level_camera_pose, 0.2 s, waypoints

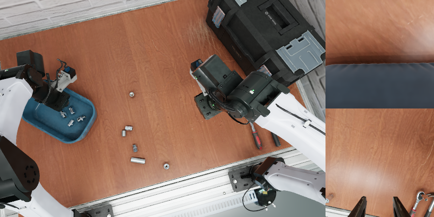R 132 603 151, -11 97 21, 87 -1 50, 40. L -361 742 179, 0 100 -2, 87 -1 -49, 12. Camera 768, 0 98 21, 100 0 0
R533651288489597521587499550040 L410685295500600498587499451012

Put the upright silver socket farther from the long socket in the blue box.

R533651288488597521587500549041 L410685295500600499587500451026
